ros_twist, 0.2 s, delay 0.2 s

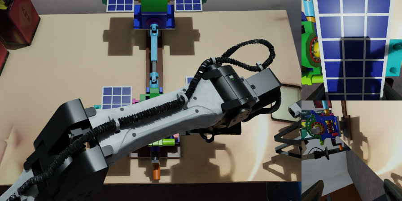R 225 -339 101, -1 93 -37, -7 -37 -93, 94. L 247 -128 214, 23 0 -97, 0 -100 0, 78. Camera 12 -7 856, 41 0 -91, -1 -100 -1

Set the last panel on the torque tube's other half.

right_twist: {linear: {x: 0.000, y: 0.000, z: 0.000}, angular: {x: 0.00, y: 0.00, z: 0.00}}
right_gripper: {position: 0.094}
left_twist: {linear: {x: -0.006, y: -0.002, z: -0.031}, angular: {x: 0.00, y: 0.00, z: -0.02}}
left_gripper: {position: 0.036}
